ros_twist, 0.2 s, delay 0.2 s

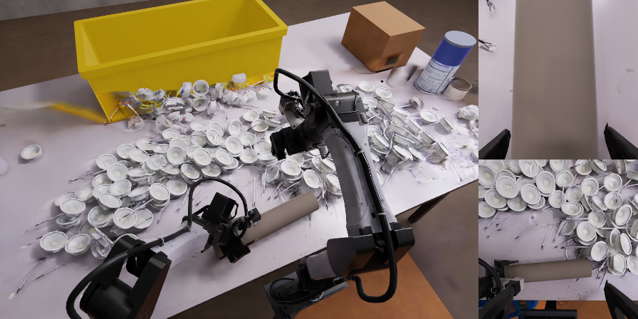R 276 -277 313, 45 2 -89, -1 -100 -2, 92. L 206 -102 34, 4 -51 -86, -100 -7 0, 92. Camera -107 31 874, 56 -24 -79, -39 -92 0

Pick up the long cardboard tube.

right_twist: {linear: {x: 0.000, y: 0.000, z: 0.000}, angular: {x: 0.00, y: 0.00, z: 0.00}}
right_gripper: {position: 0.092}
left_twist: {linear: {x: -0.001, y: -0.002, z: -0.002}, angular: {x: 0.00, y: 0.00, z: 0.00}}
left_gripper: {position: 0.092}
